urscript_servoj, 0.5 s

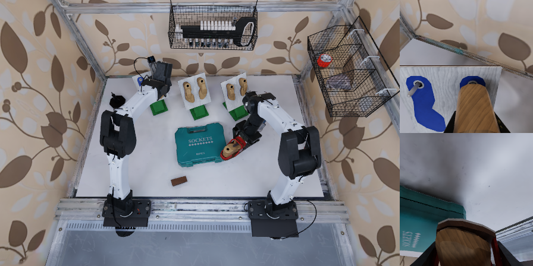R joints 14 104 78 -75 -19 64, 268 -181 111, -24 28 -93, -78 -63 1, 61. L joints -19 124 105 -26 -34 -29, 575 210 182, 74 34 -58, 41 -91 -1, 34. Camera -122 -27 947, 47 3 -88, 1 -100 -2
servoj([0.2485, 1.8074, 1.3692, -1.3007, -0.3337, 1.1231]) # right
rq_move(91) # right
servoj([-0.3391, 2.1670, 1.8405, -0.4456, -0.5985, -0.4976]) # left
rq_move(164) # left

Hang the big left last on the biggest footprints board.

rq_move(200) # right
servoj([-0.3362, 2.1738, 1.8616, -0.4701, -0.5854, -0.4947]) # left
rq_move(255) # left
